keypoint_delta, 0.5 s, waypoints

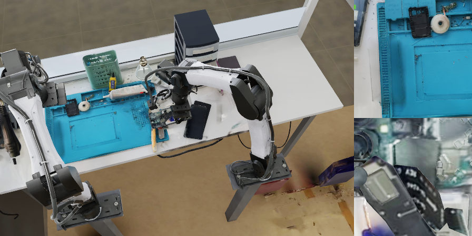R -6 1038 635, -16 98 -7, -27 3 96, 75. L -396 799 539, -11 88 46, 98 2 20, 92. Camera 1106, 0 86 51, 100 0 0

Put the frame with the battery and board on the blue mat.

R408480463425498556569499514 L500500500
